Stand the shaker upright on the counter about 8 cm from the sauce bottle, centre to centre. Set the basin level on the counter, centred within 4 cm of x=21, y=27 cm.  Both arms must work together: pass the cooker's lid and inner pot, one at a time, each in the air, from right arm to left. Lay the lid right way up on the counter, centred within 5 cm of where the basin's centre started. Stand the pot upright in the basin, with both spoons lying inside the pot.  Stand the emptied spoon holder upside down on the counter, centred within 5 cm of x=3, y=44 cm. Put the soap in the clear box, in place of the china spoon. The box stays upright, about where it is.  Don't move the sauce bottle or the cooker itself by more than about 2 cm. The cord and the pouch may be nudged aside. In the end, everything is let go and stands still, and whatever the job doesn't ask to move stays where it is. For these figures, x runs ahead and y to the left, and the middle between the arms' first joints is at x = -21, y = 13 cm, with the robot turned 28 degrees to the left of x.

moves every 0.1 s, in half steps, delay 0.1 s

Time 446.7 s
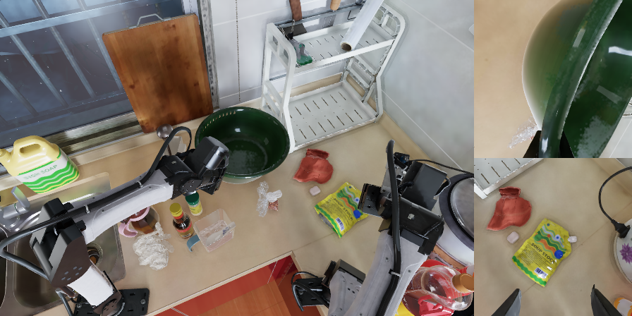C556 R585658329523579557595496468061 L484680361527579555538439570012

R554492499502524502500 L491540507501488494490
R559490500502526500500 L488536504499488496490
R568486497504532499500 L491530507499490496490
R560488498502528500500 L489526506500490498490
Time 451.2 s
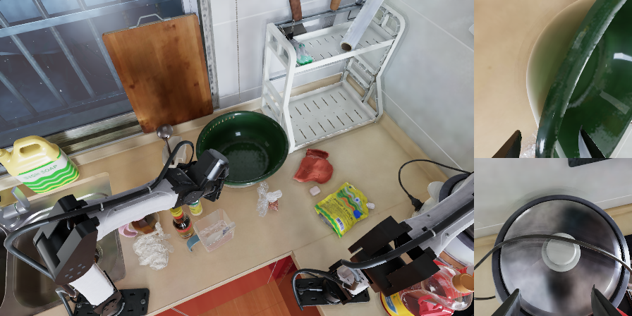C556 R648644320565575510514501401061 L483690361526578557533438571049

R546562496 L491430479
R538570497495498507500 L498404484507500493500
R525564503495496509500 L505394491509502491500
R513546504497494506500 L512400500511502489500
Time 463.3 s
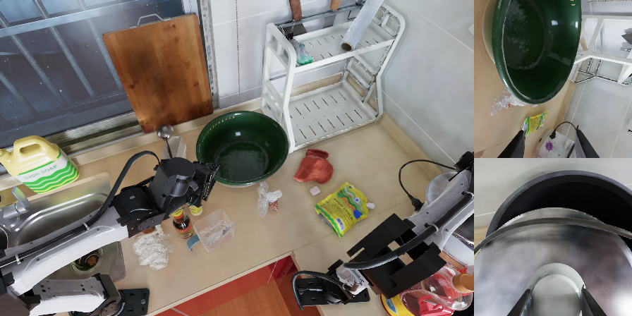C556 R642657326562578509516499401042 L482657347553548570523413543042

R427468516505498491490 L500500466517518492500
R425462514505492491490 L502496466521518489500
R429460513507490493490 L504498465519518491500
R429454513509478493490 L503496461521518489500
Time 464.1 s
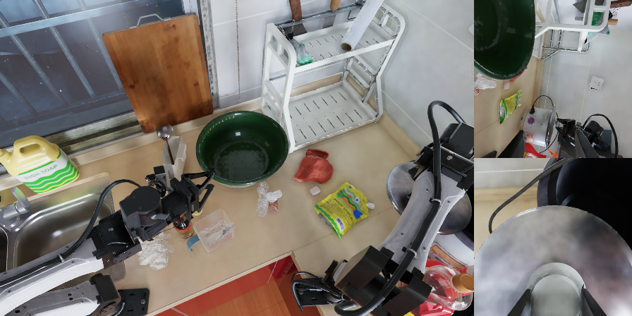C556 R620655332555581520535499406042 L481647337570516569507401515042

R438446516514450496490 L503500459523522489500
R434444519516444496490 L505502463521520491500
R430440521518442496490 L507512473514516496500
R428440524518440496490 L507518479510514501500
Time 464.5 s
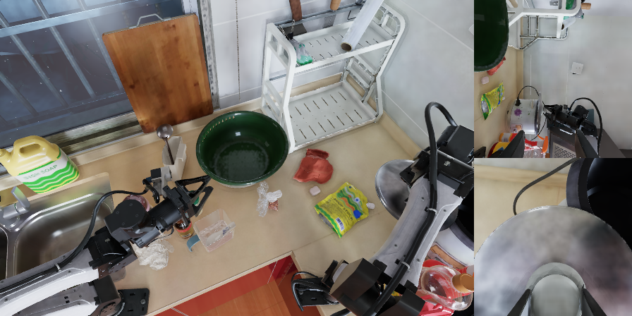C556 R612654334545584531553503415042 L481643332576500565498400502042

R423438524520440495490 L508520485504510503500
R421432527522440495490 L507522491503506504500
R417428527524438495490 L505522495501504504500
R415428525526440495490 L506522497499504504500
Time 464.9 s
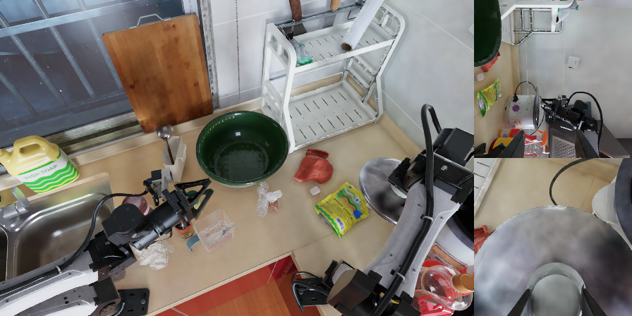C556 R601653336529586542573508432042 L481643330578496562497400498042

R407430526526440495490 L506522497499504504500
R402432525526440495490 L506522497499504504500
R400434521526442495490 L504522499499502504500
R399438517526446497490 L504522499
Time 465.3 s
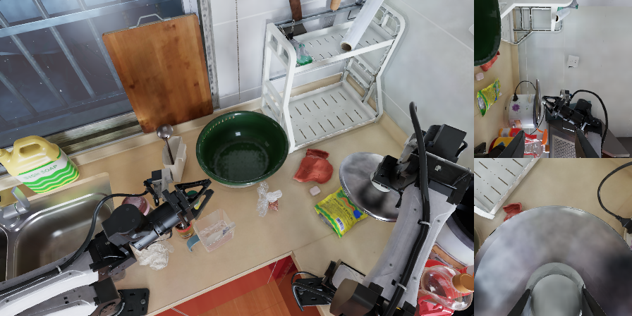C556 R588650340512585551589514457042 L481643330579496562496400498042

R421442512526460497490 L504522499
R423444510526464497490 L504522499
R417448511524464499490 L504522499499502504500
R416450509524464499490 L504522499
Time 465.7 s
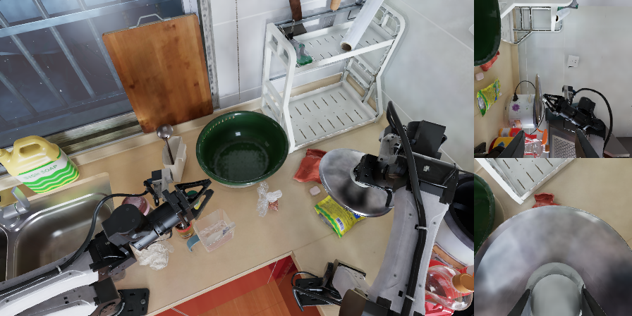C556 R573649342496584554597517481042 L481643330579496562496400498042

R414454507522468501490 L504520499
R412456507523470503490 L504516499
R411458510523470505490 L504516499
R442462504519482504490 L504516499
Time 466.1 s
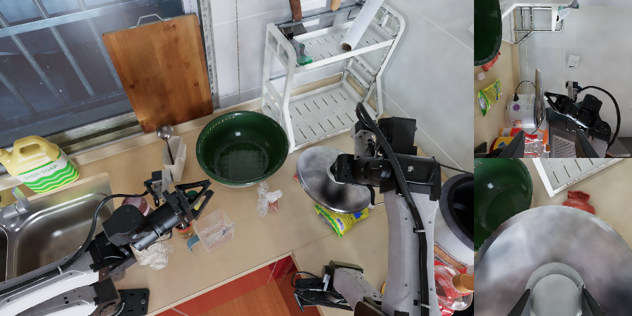C556 R558647344482582555598519503042 L481643330579496562497400498042

R442468502517484504490 L504516499
R432470505517482504490 L504516499
R418472509517476506490 L504514499
R446474507515486504490 L504510501
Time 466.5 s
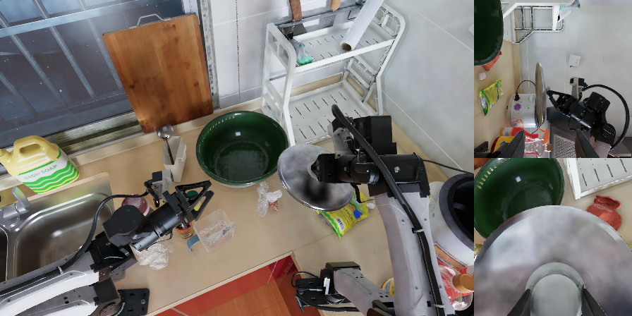C556 R547647345474580554597521515042 L481644329579496561497400498042

R447476509513486504490 L504508501
R437474510515482506490 L502506502
R421474510515476508490 L502506502
R444474505513484506490 L502506502
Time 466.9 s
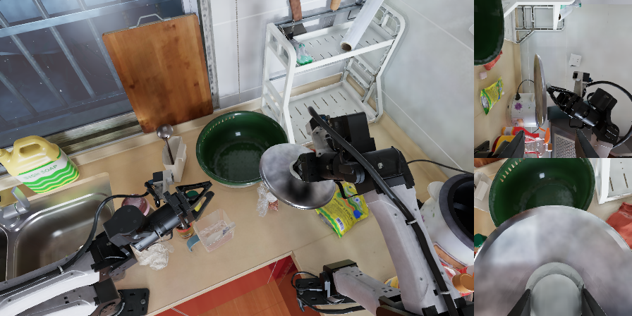C556 R534647347464579550593523530042 L481645329579497561498400498042

R442474506513482506490 L502506502
R433470509515480508490 L502506502
R421468510515476510490 L502506502
R441466508515482508490 L502504502
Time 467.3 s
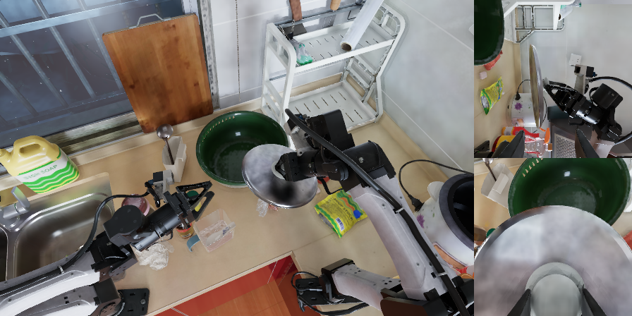C556 R523649348458579544588524541042 L482645329579497561498400498042

R448462507515484510490
R452454506518484512490
R452452506516484512490
R456450504516486512490
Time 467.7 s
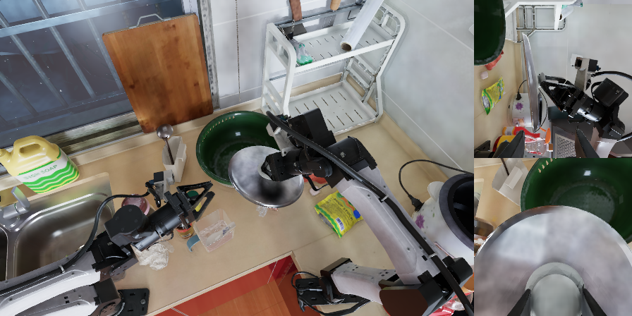C556 R517651349455579541585524547042 L482645330579498561498400498042

R460442505518486514490
R464438505520488516490
R468436504520488516490
R468438504520488514490
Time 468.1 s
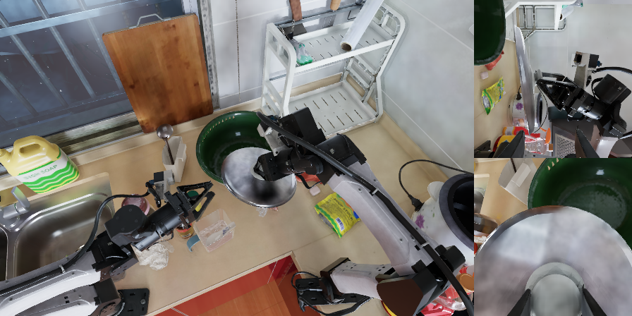C556 R512652349452579538582525551042 L482645330579498561498400498042

R468438504518488514490
R468438504520488514490
R474438503520490514490
R482438502520492514490
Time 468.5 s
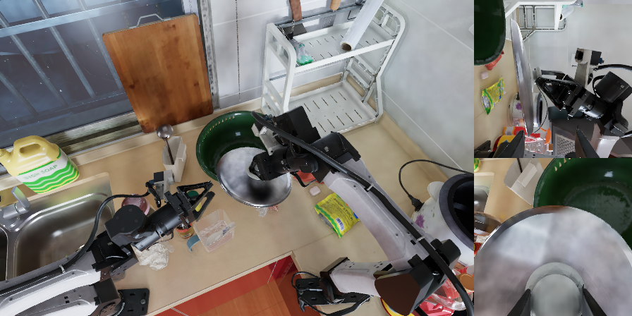C556 R509652349451579536581526553042 L482645330579498561498400498042

R486438502520494514490
R486438502520494514490
R486438502518494514490
R488438502518494514490
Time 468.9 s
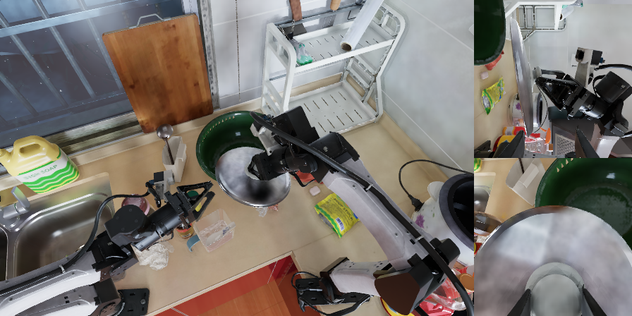C556 R509652349450579536580526554042 L482645330579498561498400498042

R488438502518494514490
R488438502518494514490
R488440502518494514490
R488440504520494514490
R490440503520496512490
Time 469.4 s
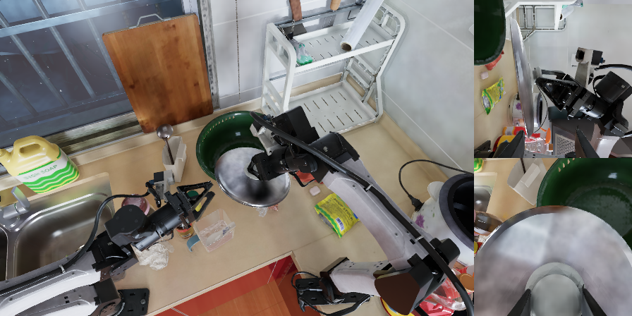C556 R508652349450579536580526554042 L482645330579498561498400498042

R490440503518496512490
R490440501518496512490
R490440501518496512490
R492440501518496512490
R492442501518496512490
R490442501518496512490
R490442501518496512490
R492442501518496512490
R492442501518496512490
R492442501518496512490
R500500500500500500490
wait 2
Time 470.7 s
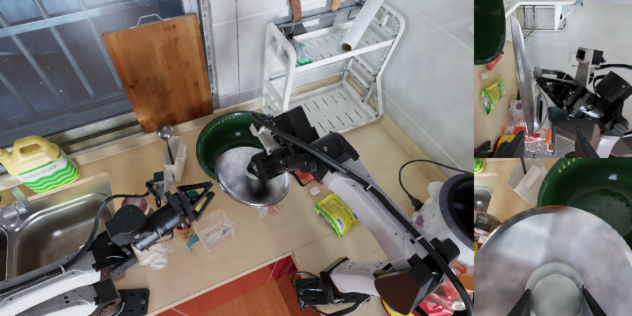C556 R508653350450579535580526554042 L482645330579498561498400498042

R502494498
R502486498
R498480498507498505490
R498476500507498505490
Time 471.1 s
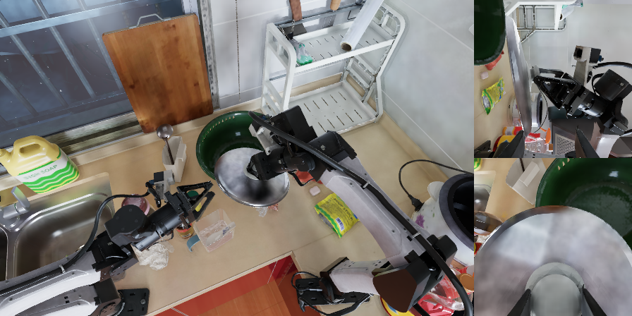C556 R508653350450580535580526554042 L482645330579498561498400498042

R498476500507498505490
R498476500509498505490
R496476501509498505490
R498476500507498505490
R498476500507498505490
R498476500509498505490
R496476501509498505490
R498476500507498505490
R498476500507498505490
R496476501509498505490
R496476501509498505490
R498476500507498505490
R498476500507498505490
R496476501509498505490
R496476501509498505490 L511504509
R498476500507498505490 L520508517
R498476500507498505490 L536514530499500504500
R496476501509498505490 L543508535
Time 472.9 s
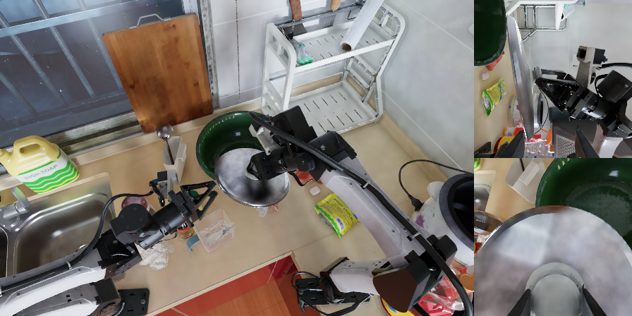C556 R508653350450580535580526554042 L485648332580500561500400500042

R496476501509498505490 L534496528
R498476500507498505490 L529492524502500500500
R498476500507498505490 L527492523
R498476500509498505490 L523490521
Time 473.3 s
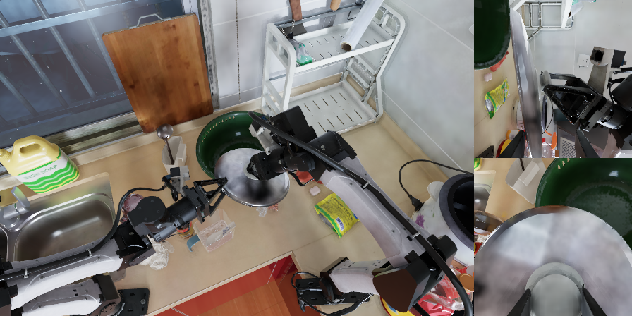C556 R508653350450580535580526554042 L491650336580501560501400500042

R496476501509498505490 L519492520
R498476500509498505490 L516490518
R498476500507498505490 L516488518
R498476500507498505490 L510488515
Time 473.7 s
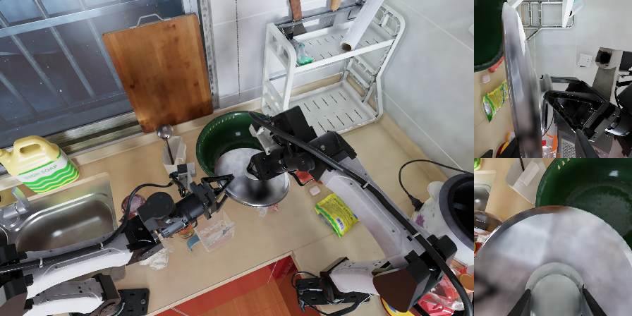C556 R508653350450580535580526554042 L494651338580501560502400500042

R496476501509498505490 L508488513
R496476501509498505490 L508488515
R498476500507498505490 L512490517
R498476500507498505490 L510490517
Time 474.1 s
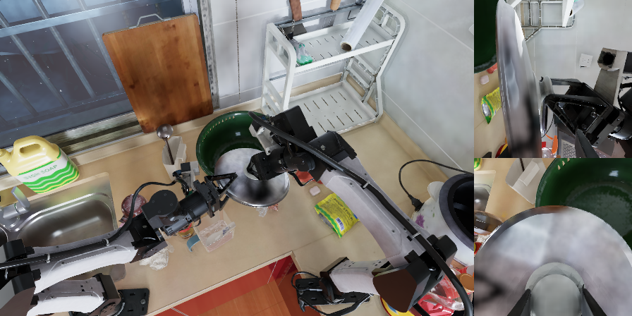C556 R508653350450580535580526554042 L496651339580501560502400500042

R498476500509498505490 L506490513
R496474501509498505490 L501486510
R498476500507498505490 L499486508
R498476500509498505490 L499486508
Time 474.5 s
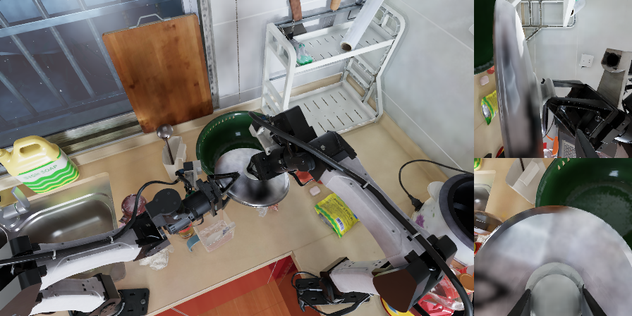C556 R508653350450580535580526554042 L497652340580502560502400500042

R496476501509498505490 L499486508
R498476500507498505490 L499486508
R498476500507498505490 L499488508
R496474501509498505490 L497494506
R496476501509498505490 L499498504
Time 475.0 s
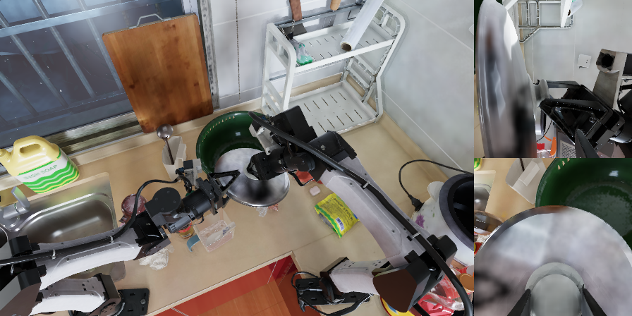C556 R508653350450580535580526554042 L497650340580500560501400499042

R498476500509498505490 L499500504
R498476500507498505490 L499500504
R498476500507498505490 L499500504
R496476501509498505490 L499498504
R496476501509498505490 L499498504
R498476500509498505490
R498476500507498505490
R498476500507498505490
R498476500509498505490 L498500500500500502460
R496476501509498505490 L498500500500500502460
R498480498507498505490 L500488498504500497481
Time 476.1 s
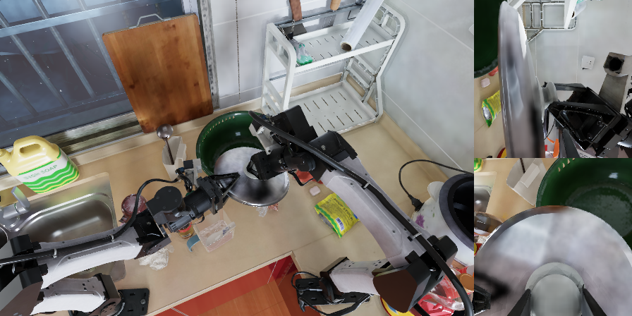C556 R508652350450578536580526554042 L497653341580504561504400501006

R498486498 L499480494505500495495
R497486496 L499480494505500495495
R497484496 L499480494505500495495
R497486496 L499478494505500495495
R499486496 L499480494505500495495
R499486496 L497480496505500495495
R497486496 L497480496505500495495
R497486496 L499480494505500495495
R497486496 L499480494505500495495
R499486496 L499480496505500495495
R499486496 L497480496505500495495
R497486496 L497480496505500495495
R497486496 L499480494505500495495
R499486496 L499480494505500495495
R499486496 L499480494505500495495
R499486496 L497480496505500495495
R499486496503498504519 L497480496505500495495
R499486496503498504519 L497480496505500495495
R497486496503498504517 L499482496505500495495
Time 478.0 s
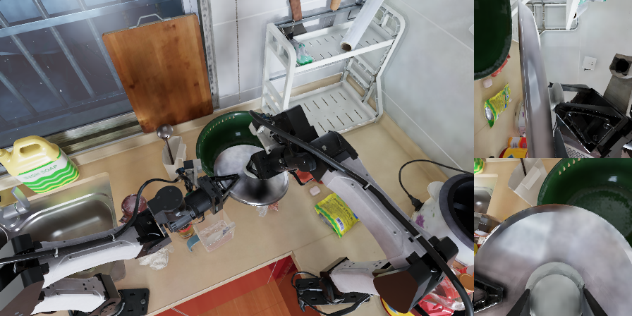C556 R508652350449578536579527555060 L497652341579502561503400500006

R500486498 L499490496
R500488498 L497490496
R500486498 L497490496
R500486498 L497490496
R502488498 L497490496
R511472491 L499490496
R520458483 L499490496
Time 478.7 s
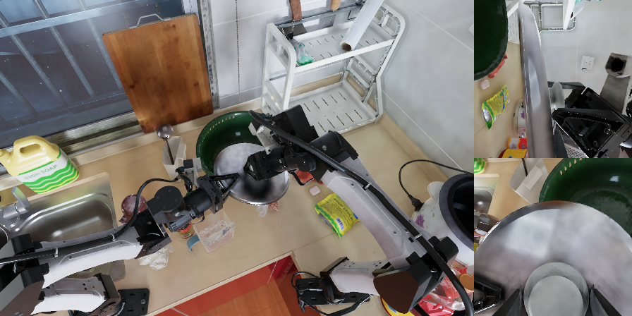C556 R508652350449578535579527555060 L497652341579502561503400499006

R537440473504500501500 L497490496
R553426473508502501500 L497492496
R546432482510504503500 L497494496
R556452485510506501490 L497494496
